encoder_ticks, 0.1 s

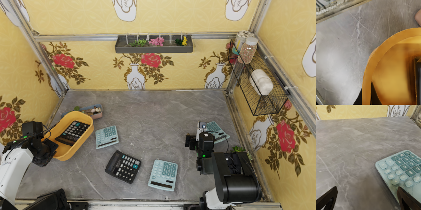R joints 2 84 14 41 1 3, 345 -297 62, 88 1 -48, -1 -100 -4, 93. L joints 18 59 44 -54 -8 -46, 203 396 124, 31 24 -92, 88 -43 18, 5. Camera -149 -120 859, 67 3 -75, 2 -100 -3
2069,3005,2211,2512,2060,2085,93,2252,2720,2548,1434,1958,1526,5

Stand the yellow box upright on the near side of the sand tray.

2069,3005,2211,2512,2060,2085,93,2365,2706,2467,1475,1958,1569,0
